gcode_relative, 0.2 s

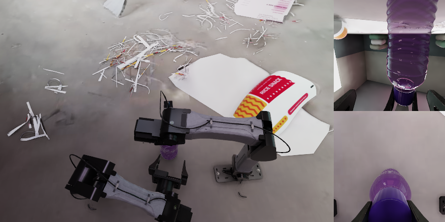R 117 -20 210, 39 1 -92, -3 -100 -2, 46. L 35 -24 153, 93 -30 -21, 31 95 0, 92. Camera -165 -10 898, 49 -1 -87, -7 -100 -2

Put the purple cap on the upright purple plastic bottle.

T1 G91 G1 X-1.2 Y-0.6 Z0.1 A-0.2 B0.5 C0.2 S82.8
T2 G91 G1 X0.0 Y0.0 Z0.0 A0.0 B0.0 C0.0 S92.1
